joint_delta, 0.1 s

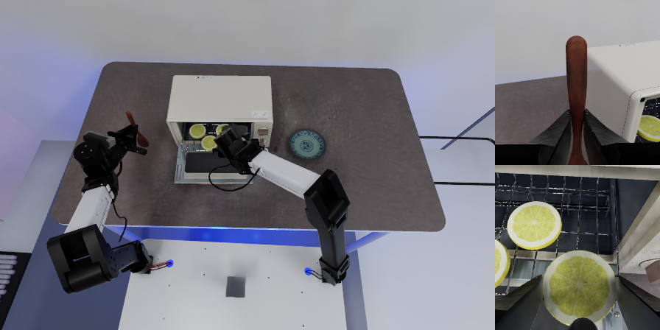R joints 48 113 88 -26 30 32, 404 16 117, 71 6 -70, 9 -100 0, 62. L joints 22 72 34 27 37 5, 383 348 222, 96 -25 -14, -26 -97 0, 11. Camera -104 -24 945, 46 0 -89, 4 -100 2

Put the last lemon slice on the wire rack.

R495564561491515516489 L500500500500500500489
